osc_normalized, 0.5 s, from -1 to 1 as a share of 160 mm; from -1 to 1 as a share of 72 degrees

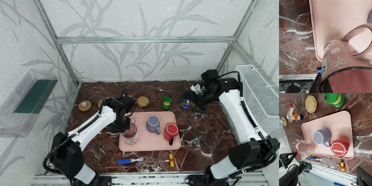R 307 -192 264, 18 47 -86, -18 -85 -50, 95. L 231 152 145, 2 -2 -100, 0 -100 2, 5. Camera -116 57 889, 64 -1 -77, -1 -100 0

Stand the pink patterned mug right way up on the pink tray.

[0.000, 0.000, 0.000, 0.000, 0.000, 0.000, -1.00, 0.004, 0.003, -0.001, -0.003, 0.002, -0.001, 1.00]
